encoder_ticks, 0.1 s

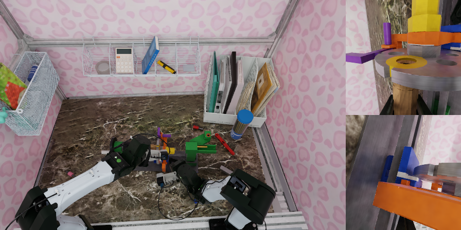R joints 49 92 20 47 18 -82, 286 -58 67, 79 45 -41, 36 20 91, 0. L joints -47 85 60 -23 -17 60, 313 45 157, 65 -26 -71, -72 7 -69, 26. Camera -88 -45 979, 57 -3 -82, -5 -100 0
2600,3090,2275,2578,2252,1116,0,1517,3015,2732,1790,1851,2726,26

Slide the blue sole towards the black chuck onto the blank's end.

2600,3091,2273,2581,2255,1113,0,1517,3019,2736,1791,1838,2718,0
